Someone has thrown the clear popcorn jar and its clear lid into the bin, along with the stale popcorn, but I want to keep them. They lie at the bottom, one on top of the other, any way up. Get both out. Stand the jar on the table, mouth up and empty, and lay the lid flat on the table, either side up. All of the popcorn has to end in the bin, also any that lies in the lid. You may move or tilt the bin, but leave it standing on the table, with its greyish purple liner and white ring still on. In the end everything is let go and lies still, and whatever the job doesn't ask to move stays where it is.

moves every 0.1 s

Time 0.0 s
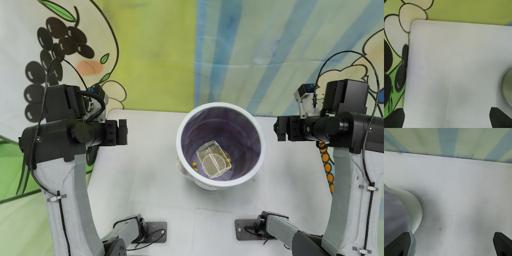C563 R573630317500587549600499503092 L441631316501587548600497503092

R498488498501499503500
R497477495502498505500
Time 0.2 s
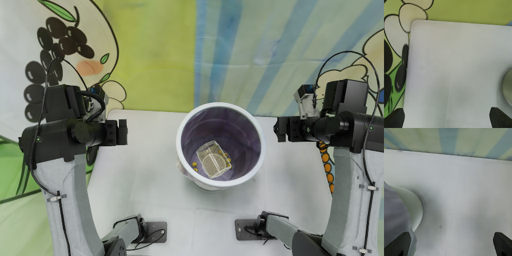C563 R573629316499588547600500502092 L441631316501587548600497503092

R483464492506494507500
R468458489509489508500
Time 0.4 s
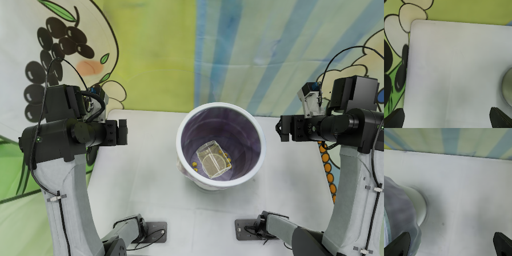C563 R572624314496588548600502504092 L441631316501587548600497503092

R446466483508481506500
R430476479507475504500
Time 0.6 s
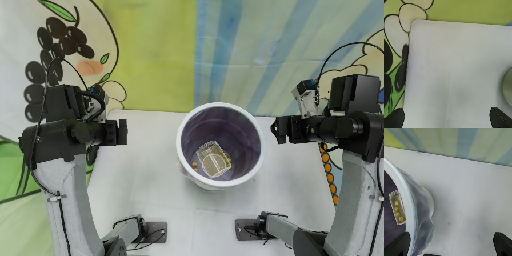C563 R563620311489586549599504516092 L441631316501587548600497503092

R424485473506473502500
R428487469507475500500
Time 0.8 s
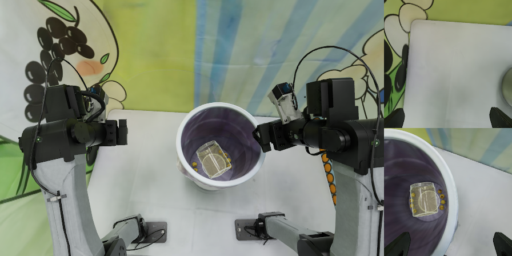C563 R549618307478585548593504535092 L441631316501587548600497503092

R439492471506479499500
R449496477504484498500
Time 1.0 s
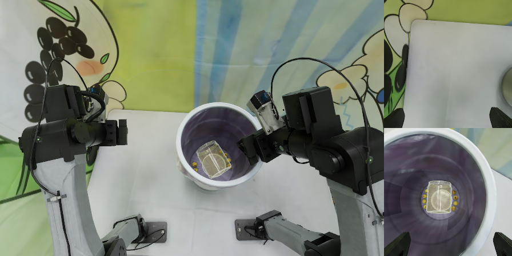C563 R537617301471584546587502550092 L441631316501587548600497503092

R462499485503489498500
R471499490503493499500
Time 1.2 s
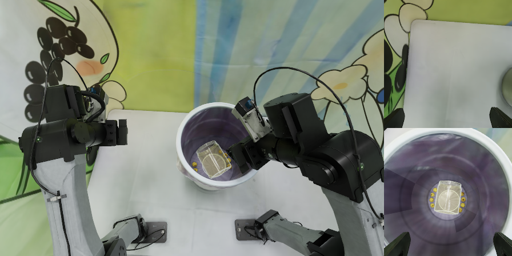C563 R531617298468583545582500557092 L441631316501587548600497503092

R484500497502498499500
R493500500
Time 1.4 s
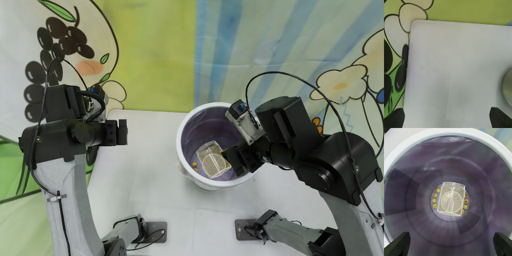C563 R528617297468583545581500559092 L441631316501587548600497503092

R498500503
R499499502
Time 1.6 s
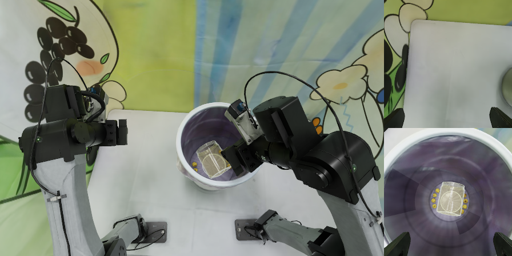C563 R528618297468584545581499559092 L441631316501587548600497503092

R499499501
R498499501
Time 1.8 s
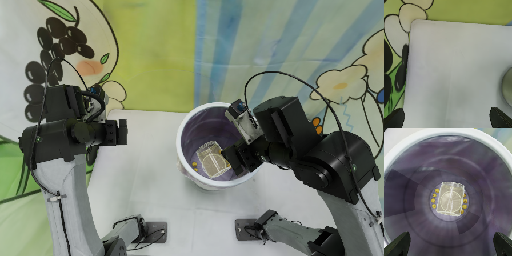C563 R528618297469584545581499558092 L441631316501587548600497503092

R498499501
R498499501
R498499501
R498499501
hold
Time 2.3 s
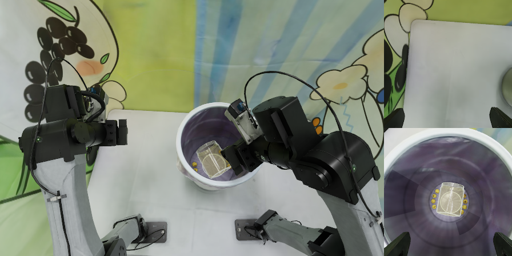C563 R528617297469583546581499558092 L441631316501587548600497503092

hold
hold
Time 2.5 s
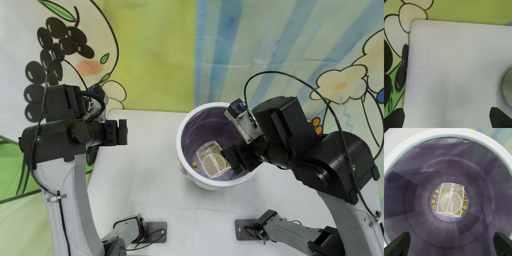C563 R528617297469583546582499558092 L441631316501587548600497503092

hold
R497511502497501498500
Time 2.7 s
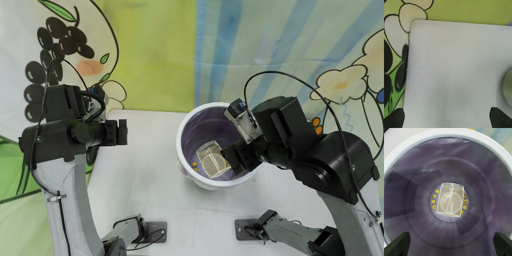C563 R528618298469583546582499558092 L441631316501587548600497503092

R495522505493501496500
R492537509487503492500
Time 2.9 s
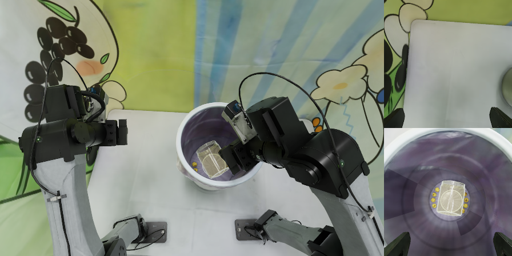C563 R527622298471586542582499557092 L441631316501587548600497503092

R489547512484504490500
R487559513481506487500
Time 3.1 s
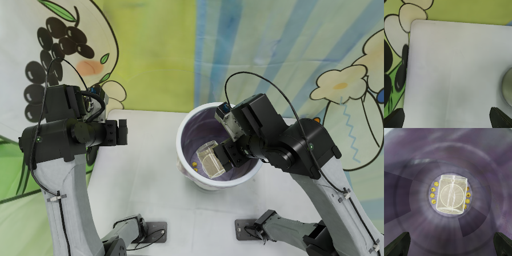C563 R525630301478592533583500556092 L441631316501587548600497503092

R487566512480507486500
R491568508481508486500
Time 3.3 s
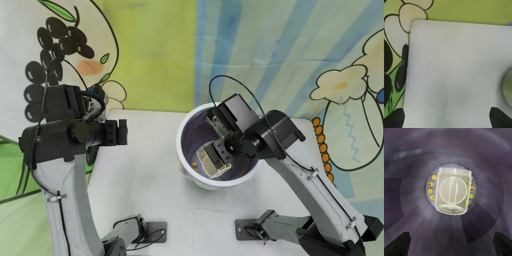C563 R522642303487596523585499553092 L441631316501587548600497503092

R495568504482508487500
R501561499484507489500
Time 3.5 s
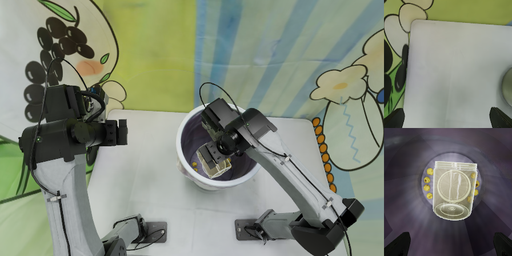C563 R521651304493599515586499551092 L441631316501587548600497503092

R504554497486507492500
R506542497489506495500
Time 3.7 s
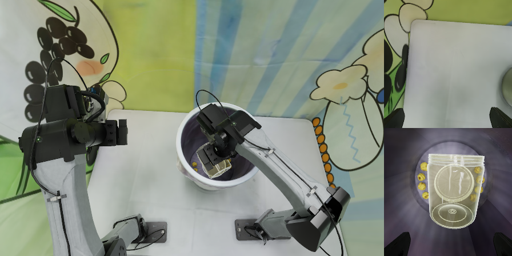C563 R522663304500600506588497548092 L441631316501587548600497503092

R507533499490505497500
R504519499493504499500
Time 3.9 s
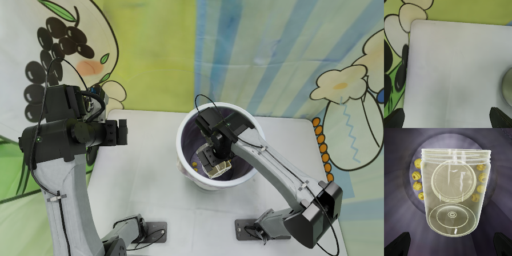C563 R522667303503600502588496547092 L441631316501587548600497503092

R503510500496503500500
R501503500497502501500
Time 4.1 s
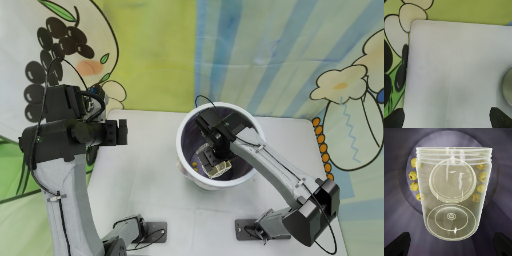C563 R523669303504600501589496546092 L441631316501587548600497503092

R501501500498502501500
R501501500498502501500
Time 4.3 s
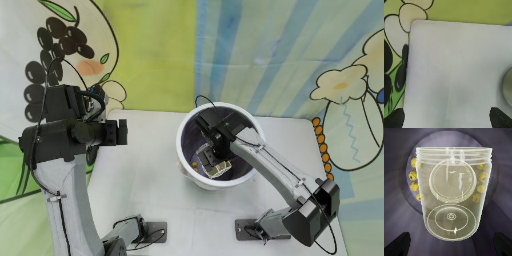C563 R523669303504600501589496546092 L441631316501587548600497503092

R501501500498502501500
R502510501499502502500
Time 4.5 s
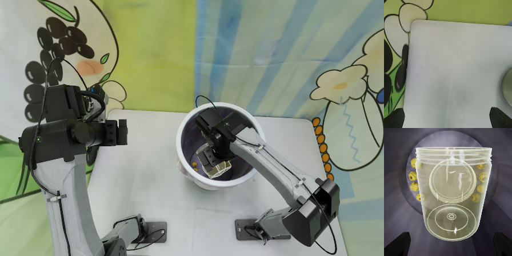C563 R522669304503600502589496545092 L441631316501587548600497503092

R502518502500502503500
R503516500
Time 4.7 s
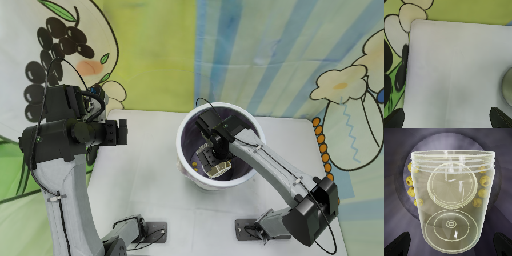C563 R523673304503600502589496545092 L441631316501587548600497503092

R503512499
R501509500
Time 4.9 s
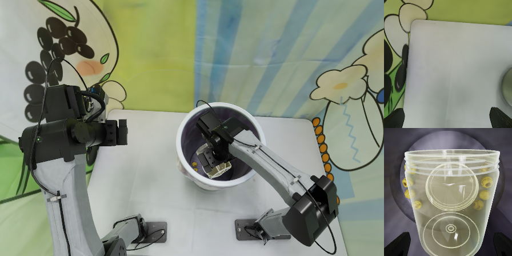C563 R523676304503600502590497544092 L441631316501587548600497503092

R501508499
R501507498
